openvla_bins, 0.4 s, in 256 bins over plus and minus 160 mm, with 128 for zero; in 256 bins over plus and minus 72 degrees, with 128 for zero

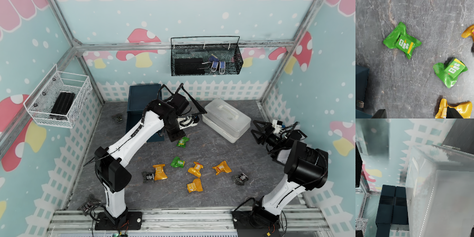R 414 46 912, -58 -57 58, 21 58 79, 90. L -3 71 794, 19 40 89, 35 82 -45, 51. Camera 883, 0 -63 -78

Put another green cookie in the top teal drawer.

128 128 128 128 128 128 249 130 194 164 116 138 174 141
